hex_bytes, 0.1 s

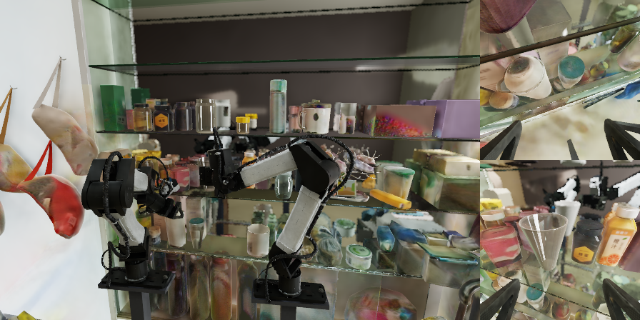R -82 258 947, -13 13 98, 99 -2 14, 94. L -273 427 956, 35 68 65, 88 0 -48, 94. Camera 637, 0 21 98, 100 0 0

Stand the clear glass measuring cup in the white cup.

80F78E83180B8358130007D280B81E7F97F6806000
